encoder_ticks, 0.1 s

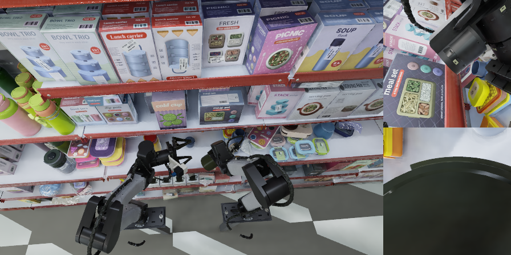R joints 23 87 23 5 10 74, 275 -141 180, 52 5 -85, -67 -59 -45, 86. L joints -19 67 19 36 54 80, 232 6 384, 27 -95 -12, -37 1 -93, 93. Camera -119 -1 1181, 50 -1 -87, -5 -100 -2
2315,3038,2305,2104,2156,2890,86,1829,2806,2262,2455,2666,2953,93

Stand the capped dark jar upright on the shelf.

2394,3168,2302,2346,2417,2815,65,1832,2819,2250,2389,2661,2961,93
